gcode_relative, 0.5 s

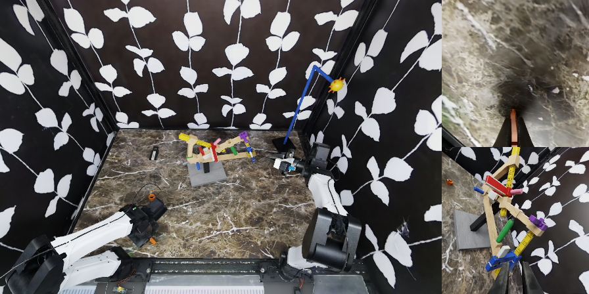R 356 -242 263, 43 90 -9, 63 -22 74, 15. L 124 249 18, 7 17 -98, 78 -62 -5, 6. Camera -118 -48 892, 64 -1 -77, 0 -100 1

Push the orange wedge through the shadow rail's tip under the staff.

T1 G91 G1 X-14.7 Y26.1 Z19.9 A8.6 B6.2 C-0.6 S42.4
T2 G91 G1 X60.8 Y-49.3 Z49.8 A-14.4 B-15.6 C2.8 S0.0
